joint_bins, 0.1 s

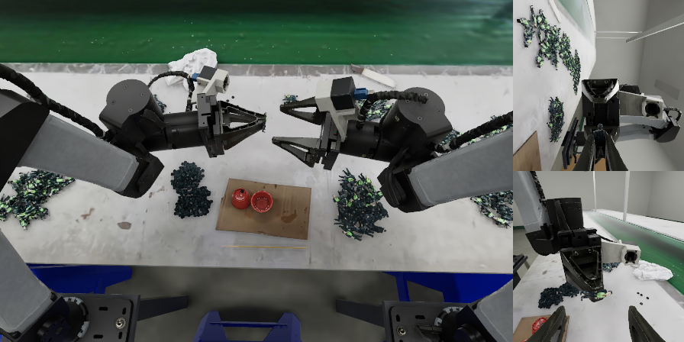R joints 23 111 31 77 -56 0, 302 -34 125, 20 98 -3, 98 -21 -4, 59. L joints -26 116 37 79 56 -90, 307 7 125, 14 -99 -1, 1 0 100, 12. Camera 58 -4 548, 36 3 -93, 2 -100 -2

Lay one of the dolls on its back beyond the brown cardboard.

128 128 128 128 128 128 165 128 128 128 128 128 128 0
